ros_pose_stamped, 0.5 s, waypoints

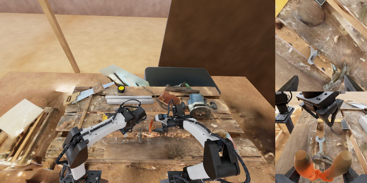R 274 -115 160, 1 93 -37, 100 1 3, 66. L 279 59 135, 30 14 -94, 65 -75 9, 70. Camera -42 4 869, 65 -2 -76, 0 -100 3
right_pose: {position: {x: 0.2740, y: -0.1152, z: 0.1603}, orientation: {x: -0.576, y: -0.593, z: -0.405, w: 0.389}}
right_gripper: {position: 0.0659}
left_pose: {position: {x: 0.2794, y: 0.0588, z: 0.1346}, orientation: {x: -0.921, y: -0.351, z: -0.165, w: 0.013}}
left_gripper: {position: 0.0703}

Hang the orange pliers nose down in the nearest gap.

right_pose: {position: {x: 0.2703, y: -0.1166, z: 0.0949}, orientation: {x: -0.579, y: -0.593, z: -0.396, w: 0.395}}
right_gripper: {position: 0.0244}
left_pose: {position: {x: 0.3292, y: 0.0952, z: 0.1074}, orientation: {x: -0.860, y: -0.503, z: -0.087, w: 0.005}}
left_gripper: {position: 0.0712}
